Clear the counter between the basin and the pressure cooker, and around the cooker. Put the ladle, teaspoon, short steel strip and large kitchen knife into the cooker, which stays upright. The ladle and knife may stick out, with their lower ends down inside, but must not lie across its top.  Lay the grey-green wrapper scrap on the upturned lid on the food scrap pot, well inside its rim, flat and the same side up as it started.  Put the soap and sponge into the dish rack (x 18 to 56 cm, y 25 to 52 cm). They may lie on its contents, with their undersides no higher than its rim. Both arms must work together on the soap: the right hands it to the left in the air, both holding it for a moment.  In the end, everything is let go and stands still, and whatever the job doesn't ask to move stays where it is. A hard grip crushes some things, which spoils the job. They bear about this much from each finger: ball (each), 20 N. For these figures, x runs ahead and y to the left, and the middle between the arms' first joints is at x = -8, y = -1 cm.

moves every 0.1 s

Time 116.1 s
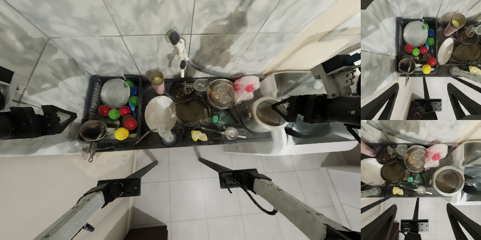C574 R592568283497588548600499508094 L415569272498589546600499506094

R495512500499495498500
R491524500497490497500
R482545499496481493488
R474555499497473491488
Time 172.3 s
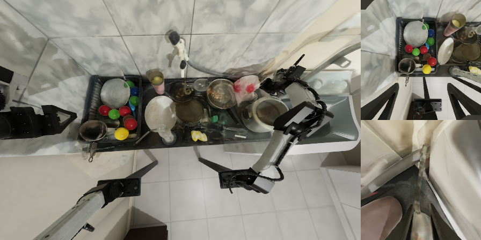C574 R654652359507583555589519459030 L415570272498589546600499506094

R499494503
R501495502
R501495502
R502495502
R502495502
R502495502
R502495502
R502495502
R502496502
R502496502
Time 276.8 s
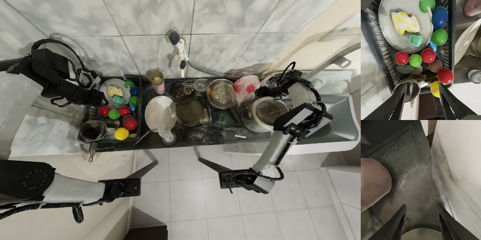C574 R649659342495596529595514470058 L409612302502599516600500490062

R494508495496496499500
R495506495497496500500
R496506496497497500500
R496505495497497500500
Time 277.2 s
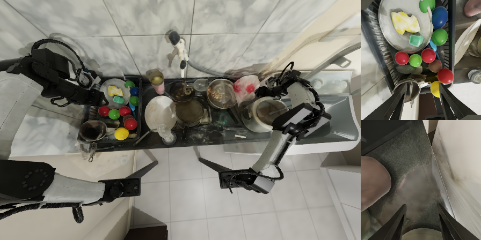C574 R648659342496596528595513471058 L409612302502599516600500490062

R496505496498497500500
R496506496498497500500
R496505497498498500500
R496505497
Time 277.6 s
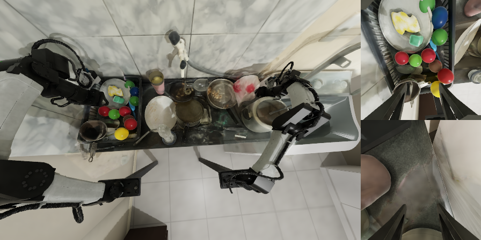C574 R648659342496596527596512473058 L409612302502599516600500490062

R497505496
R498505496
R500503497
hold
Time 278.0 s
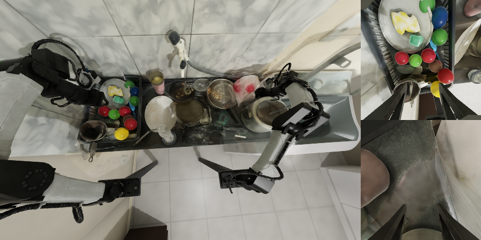C574 R647661341495597525596512473058 L409612302502599516600500490062

R502498501
R502498501
R502498501
R501498501
R502498501
R502498501
R501498501
R501498501
R501498501
R501498501
R501498501
R501499501
R501498501
R502494503503501502500
R503489505506502503500
R504483508509502504500
R503476510512502505500
R507463515515503504495
R511449520518503501495
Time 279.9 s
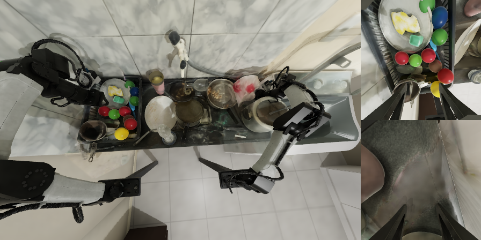C574 R647664339491596526595516472055 L409612302502599516600500490062

R513433522519503497493
R512426520518503495495
R508422515517502494494
R507421510515501494500
